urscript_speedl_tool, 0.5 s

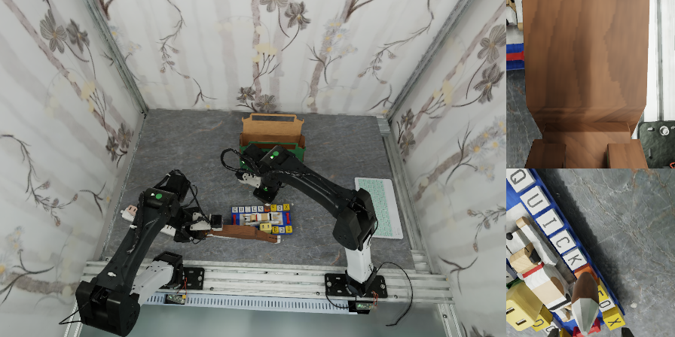R 47 839 378, -4 100 4, 46 -2 89, 38. L -161 836 245, 43 90 -10, -8 -7 -99, 23. Camera 974, 0 86 50, 100 0 0

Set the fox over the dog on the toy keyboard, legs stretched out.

speedl(in_tool([-0.041, 0.061, -0.020, 0.10, 0.11, -0.11]), a=5) # right
rq_move(131) # right
speedl(in_tool([0.111, -0.087, 0.038, 0.04, -0.03, -0.05]), a=5) # left
rq_move(255) # left
